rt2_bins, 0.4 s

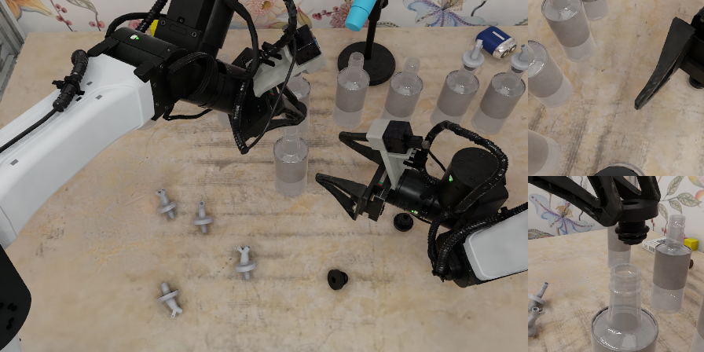R 373 -66 131, 46 89 0, 89 -46 1, 74. L 406 -4 201, 25 -71 -66, -96 -27 -7, 27. Camera -8 0 705, 52 5 -85, 3 -100 -4

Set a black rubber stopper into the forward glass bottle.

0 128 128 128 128 128 128 45 128 128 128 127 128 128 234
